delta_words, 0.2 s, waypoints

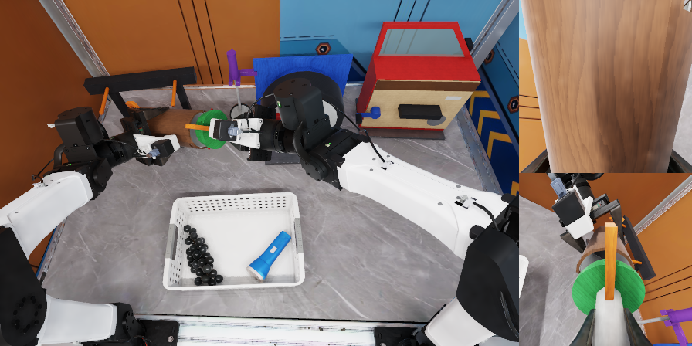R -90 471 377, -84 34 42, 14 -60 78, 27. L -239 527 437, 65 32 69, 11 86 -51, 83. Camera 720, -5 86 50, 100 6 0

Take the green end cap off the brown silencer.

R right 16 up 7 near 9 tipaway 0 close 27 L right 0 close 41
